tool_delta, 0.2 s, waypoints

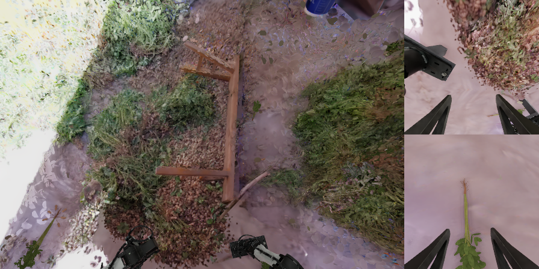R 345 1456 -253, -30 71 -64, -91 0 42, 70. L -296 1262 -57, -1 100 -1, 70 1 71, 75. Camera 1520, 0 89 45, 100 0 0

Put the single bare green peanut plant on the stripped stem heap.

R495499504500499499499 L500500500500500500499
